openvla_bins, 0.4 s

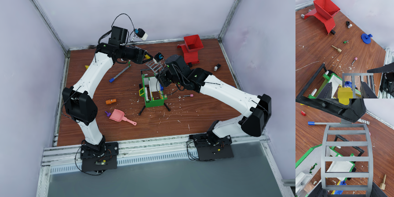R 68 -126 842, -42 -26 87, 75 -64 17, 53. L 2 -206 836, 81 0 59, 53 43 -73, 36. Camera 936, -2 -46 -89

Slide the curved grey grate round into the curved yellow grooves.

128 128 128 128 128 128 35 129 129 128 129 127 129 0
